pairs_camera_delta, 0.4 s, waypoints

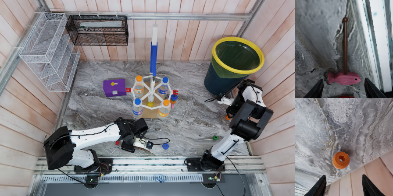R 511 93 969, 10 57 81, 69 -63 36, 53. L -76 252 883, 11 51 85, -30 83 -46, 61. Camera 947, 1 -50 -86

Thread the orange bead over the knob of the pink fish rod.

R: position x=+1 y=+1 z=+1 rotation rx=-0.4 ry=-0.1 rz=+0.1 grip=+1 | L: position x=-4 y=+3 z=-2 rotation rx=-1.0 ry=-0.9 rz=+0.6 grip=-1
